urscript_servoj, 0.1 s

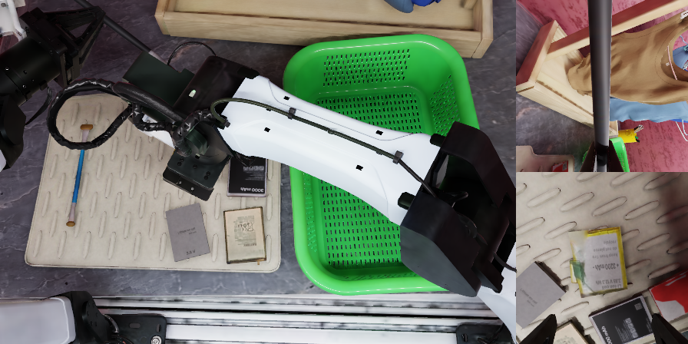R joints 60 134 122 -63 -2 -5, 253 149 77, 12 22 -97, 91 -42 1, 83. L joints 16 84 43 23 50 -55, 410 288 207, 80 -57 -19, -6 -40 91, 10. Camera 7 11 705, 34 9 -94, 3 -100 -8
servoj([1.0513, 2.3434, 2.1287, -1.0947, -0.0301, -0.0848]) # right
rq_move(33) # right
servoj([0.2772, 1.4643, 0.7506, 0.3976, 0.8745, -0.9549]) # left
rq_move(228) # left

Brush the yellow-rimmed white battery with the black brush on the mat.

servoj([1.0352, 2.3863, 2.1651, -1.0964, -0.0806, -0.2357]) # right
rq_move(34) # right
rq_move(255) # left
